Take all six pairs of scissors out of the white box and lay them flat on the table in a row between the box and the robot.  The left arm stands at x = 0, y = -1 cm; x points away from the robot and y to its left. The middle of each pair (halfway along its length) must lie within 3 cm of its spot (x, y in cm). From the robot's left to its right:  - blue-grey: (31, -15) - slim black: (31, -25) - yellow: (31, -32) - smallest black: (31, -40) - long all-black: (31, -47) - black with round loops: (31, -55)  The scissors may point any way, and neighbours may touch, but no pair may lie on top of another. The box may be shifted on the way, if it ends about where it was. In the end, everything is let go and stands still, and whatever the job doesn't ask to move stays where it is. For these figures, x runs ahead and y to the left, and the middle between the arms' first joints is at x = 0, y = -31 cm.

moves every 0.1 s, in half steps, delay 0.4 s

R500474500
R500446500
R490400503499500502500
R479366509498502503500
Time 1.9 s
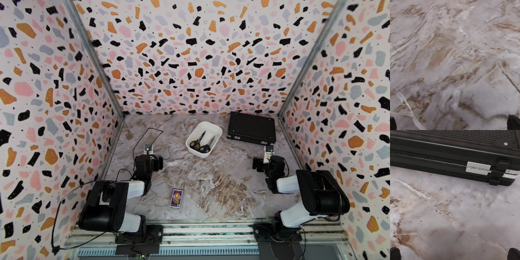C550 R598710377509550586600494493093 L439703376491545589599510505092

R424402510485506511488
R377462504467512519488
R349520499451518524483
R357536497448530522488
R370520501453538521483
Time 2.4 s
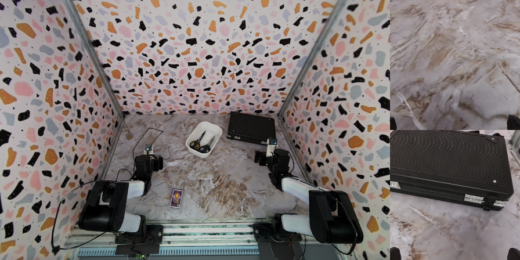C550 R595690380508544589600496493090 L439703376491545589599510505092

R373506503459542520489
R372500505462542520484
R371502502461542517489
R371504499461542514484
R370506497459540513489
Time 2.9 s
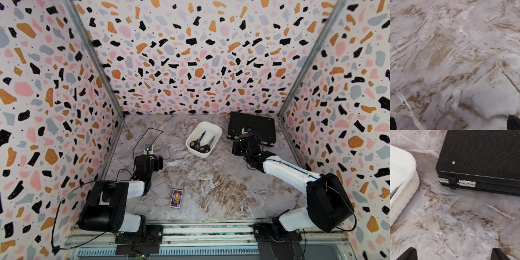C550 R558686385500565576599509492062 L439703376491545589599510505092

R383508493461538510486
R399512487462536505491
R432518479466528500491
R456520472468524497495
R495524465473516490500
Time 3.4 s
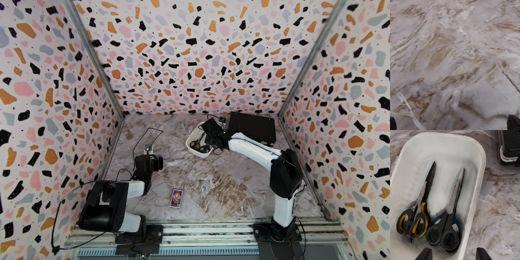C550 R523683391501578562594521473037 L439703376491545589599510505092

R515522469481512489500
R527526468483506486500
R519518477488504489500
R514516483491502491500
R509512487496502492500
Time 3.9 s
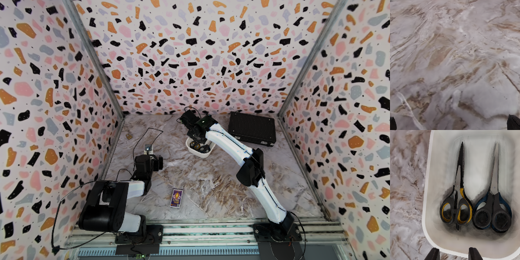C550 R505681394502586552588524458027 L439703376491545589599510505092

R506510492496502495500
R503508495
R502508497
R500504500
hold
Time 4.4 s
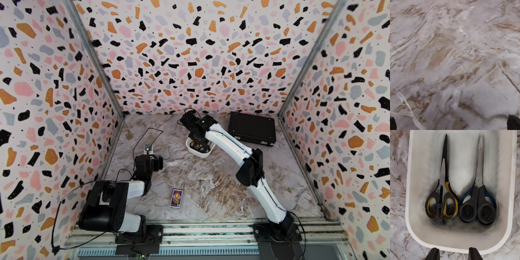C550 R508683391506588547587518455027 L439703376491545589599510505092

R499498504
R499498504
R499498504
R500498503
R502496501
R502496501
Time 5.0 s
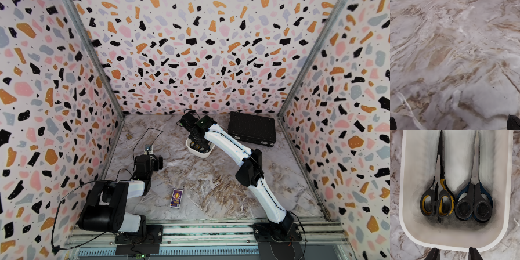C550 R508684390507589545588516454027 L439703376491545589599510505092

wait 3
R507516507493500503500
R514536515485500507500
R521562522473500510500
R526588528464500513500
R523588526464500513500
R514574515466498513500
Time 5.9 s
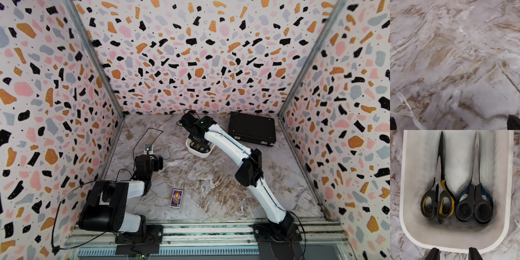C550 R508684390507589546587516454027 L439703376491545589599510504092

R500538500478494511500
R491512491486494510500
R490502486491494506500
R492502490494494505500
R494506491493494503500
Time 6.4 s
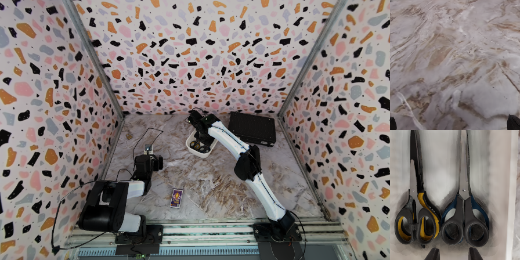C550 R515698397505595530584512448027 L439703376491545589599510504092

R494506491493494503500
R495502494495496504500
R498504496
R498504499
R503504500
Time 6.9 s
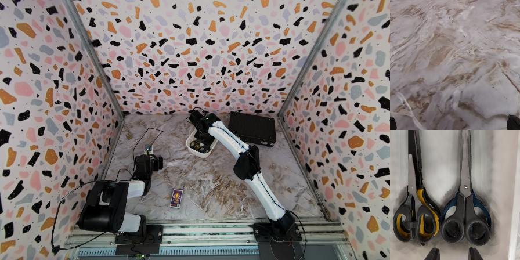C550 R514698396502596527585513449027 L439703376491545589599510504092

R502504501
R502504501
hold
hold
hold
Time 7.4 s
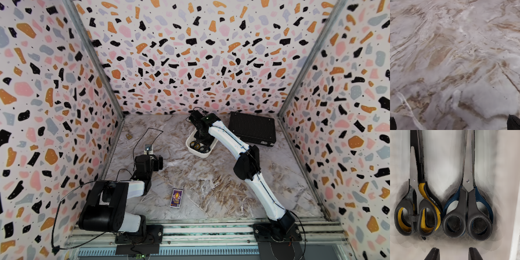C550 R513698395500597525586513450027 L439703376491545589599510504092

R503528500497502493500
R504552498495502489500
R505568496493502485500
R507572497493504485500
R504560498496504488500
R504546498499502492500
R502522501502502494500
R499506504
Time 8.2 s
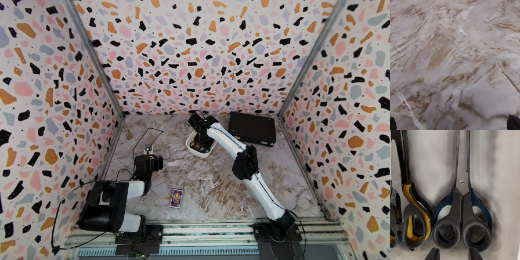C550 R514706395504598521586507449027 L439703376491545589599510504092

R498492506506502499500
R498492503506502499500
R498492503506502499500
R498492503506502499500
R499494502
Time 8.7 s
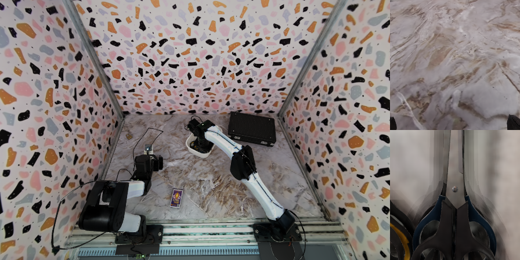C550 R515715394508598517586502449027 L439703376491545589599510504092

R500494500
R502492501
R500488500
R500488500
R500488500
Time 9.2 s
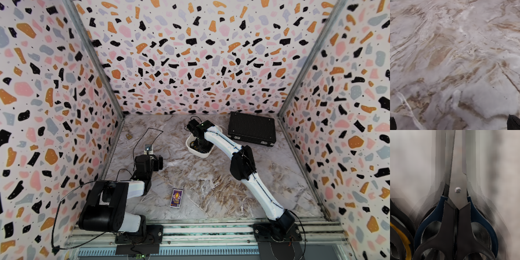C550 R514715394509598519586502449027 L439703376491545589599510504092

R498488499
R500488500
R500488500
R500488500
R500490500
R498492499
R500496500
hold
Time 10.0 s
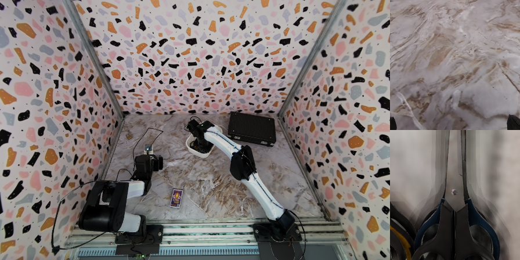C550 R514715394510598519586502448027 L439703376491545589599510504092

hold
hold
R500504500
R498504499
hold
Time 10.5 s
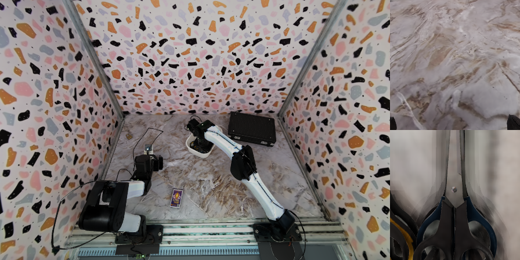C550 R514714394509598520586502448027 L439703376491545589599510504092

hold
hold
hold
hold
R499500502500500500474
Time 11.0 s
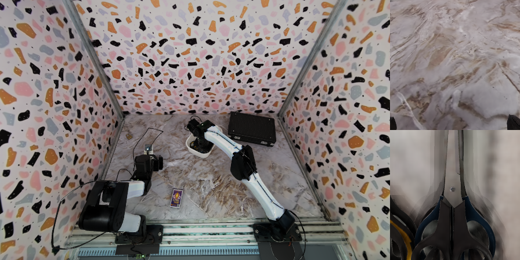C550 R515714394510598519586502448027 L439703376491545589599510504092

R499500502500500500474
R499500502500500500482
R499502502500500500483
R499502502500500500484
R499504502500500500484
R500504500
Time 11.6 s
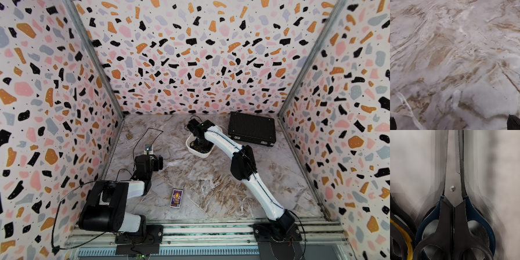C550 R515714394509598519586502448018 L439703376491545589599510504092

R496480502503500502490
R491452506508500506490
R488406506516498512490
R490374503523496516490
R511372488516494512490
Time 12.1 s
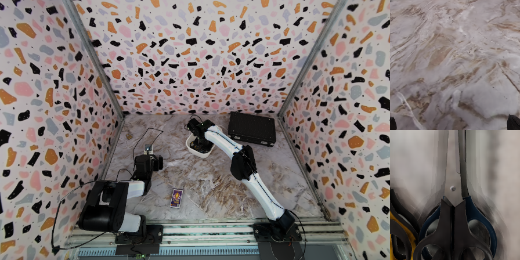C550 R514713395509598520586503448017 L439703376491545589599510504092

R527376480513492506490
R522420486508492503490
R520470489501494498490
R513506495496496495490
R511516495496498495490
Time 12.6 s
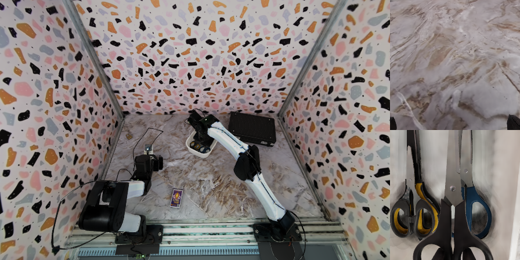C550 R513696394502596529586513450017 L439703376491545589599510504092

R507508500
R507508500
R504496505
R501492506
R501490506
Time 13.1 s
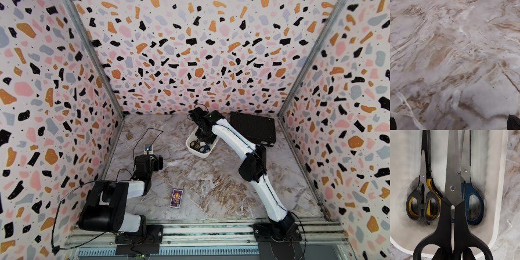C550 R515689392500595530587515453017 L439703376491545589599510504092

R502490504
R500490503
R502492501
R503496502
hold
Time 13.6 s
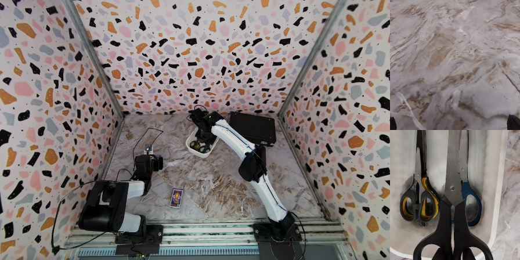C550 R515690392501595530587514454017 L439703376491545589599510504092

hold
hold
hold
hold
R522500483498494499490 L523492506492504501495
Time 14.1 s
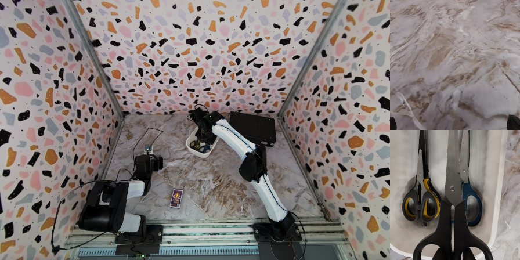C550 R515689392500595530587515453017 L439703376491545589599510504092

R542500468500490497490 L545486512485508504495
R578496445500482497490 L582470526474514506486
R591486440505476503490 L603458534465514507488
R606488433507470505490 L619460533451518510482
R608492430507466505490 L622476525440518512487
R608500427505464503490 L620498514431520515481
R609506422502460501490 L619508505427524517487
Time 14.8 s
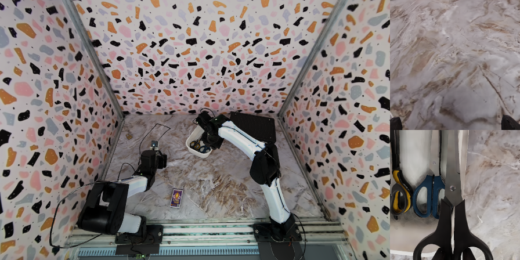C550 R526690384503596526590509457017 L449699380498551586599512496079

R611512419500460500490 L618506500428528515482
R612516417498458499490 L622498498430530512488
R596556426497460498490 L612498491435530508485
R581596434497462498490 L599502484438530508490
R539630462496468499490 L568510472447524506491
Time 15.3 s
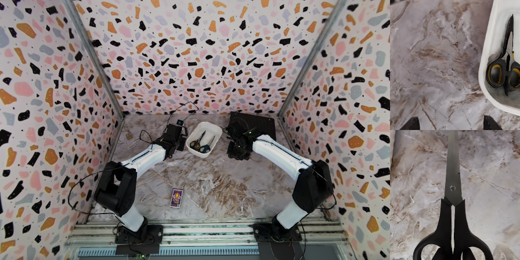C550 R554687365499596529595510472017 L480686394510571570596512474049

R510638490496476502490 L545516468455520508495
R486608517504482505490 L516522460464514509500
R479588527507488507490 L502522462474510509500
R480566528507492507490 L494522467481506509500
R484558523505494506490 L496518475487504505500
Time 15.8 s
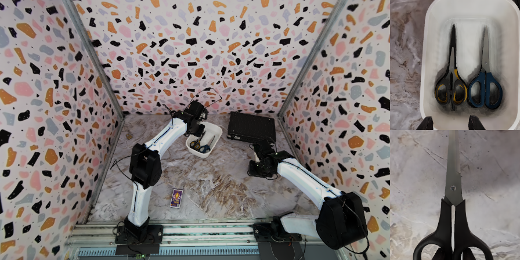C550 R576702348497597525599506487017 L504679402520586546589504455028

R484542516503496507490 L499512484490504503500
R487528508 L501510488493502503500
R489518505 L501508491495502504500
R490518500495498504490 L501506496
R492520497493498503490
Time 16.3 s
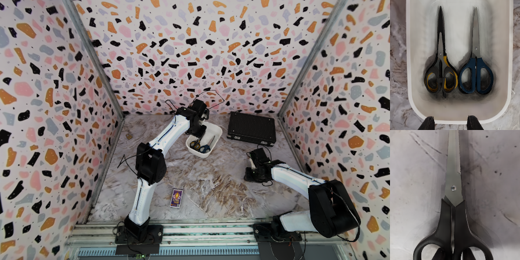C550 R575716350495596527599507492017 L505681398519591536587501451027

R493520495493498503490
R495516494493498503490
R496510495
R498506496
R500504497
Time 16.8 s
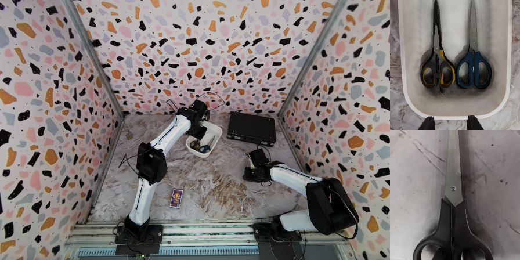C550 R575718351494595529599508493017 L505682396518593533587500450027

hold
hold
hold
R501500498500500500516 L496522512499500502500
R501500498500500500516 L493542524497498505500
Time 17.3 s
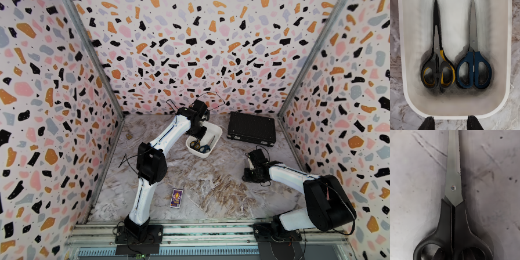C550 R574719351493596527599510493017 L505682396518593533587500450027

R501500498500500500513 L487572540494498508500
L479590551495496511500
R501472498 L474580550495494511500
R501444498 L476560544499496509500
R512394496504498498500 L486524530504498505500
R522354496508498496500 L491502513
R551338480512494494514 L493492510
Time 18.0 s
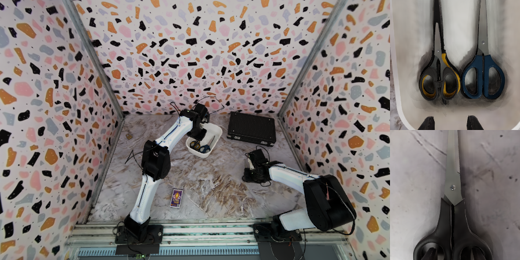C550 R574719351493596527599509494031 L504694401514595528587502450027

R577346457508492489514 L494492508
R597378436506490485518 L494492505
R597398429505484482511 L494492505
R575428438503482485510 L495492504
R552444451502480487506 L495494504
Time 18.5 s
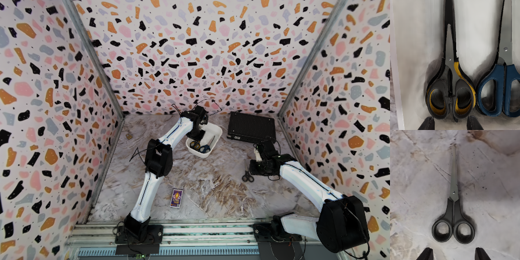C550 R578696352493593536599510494041 L502701405511596527587504451027

R521468471500480493500 L496494502
R502480484498484496500 L496494499
R493486493501488498500 L498494499
R494484498503494500500 L500494497
R494482501 L500496497
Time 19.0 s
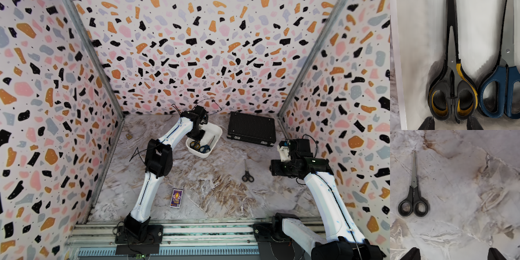C550 R597679344501591542600501496060 L502700405511595528587505451027

R494482501 L500496497
R497484500 L500496497
R497490500 L500494497
R498496499 L501492498
L502492501
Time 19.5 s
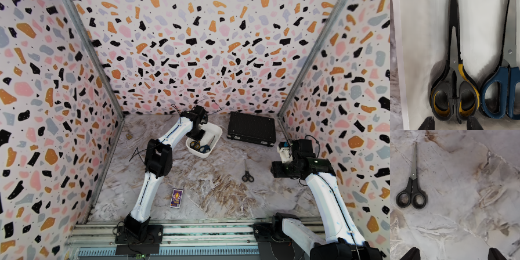C550 R597679342500591541600500501060 L502700406511595529587505452027

L502494501
L502496501
hold
hold
hold
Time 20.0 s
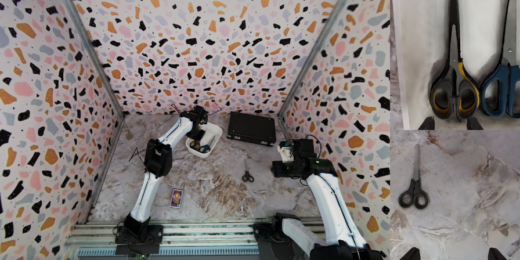C550 R597677342499591542600500502060 L501700405511595528587505452027

hold
hold
hold
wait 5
L498528496495500504500
L497554493490500508500
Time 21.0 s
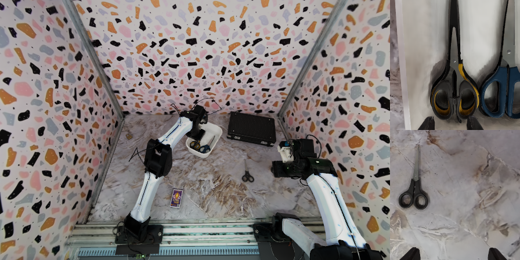C550 R597677342499591542600500502060 L502700406511595529587505452027

L496574492486500510500
L495596489482500515500
L494604488481500513500
L493600485481500513500
L494574488486500510500
L495556489489500509500
L494548491490500508500
L494548491490500508500
L496550492491500506500
